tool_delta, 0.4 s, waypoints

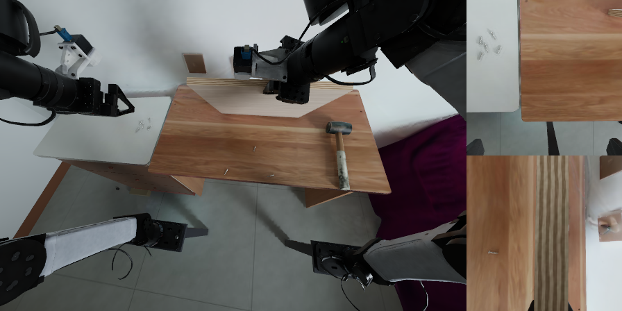R 62 254 293, -41 77 48, 10 -49 87, 17. L -318 269 271, 6 89 45, 99 0 -12, 95. Camera 570, -6 90 44, 100 7 0

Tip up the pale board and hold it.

R500524500504503503485
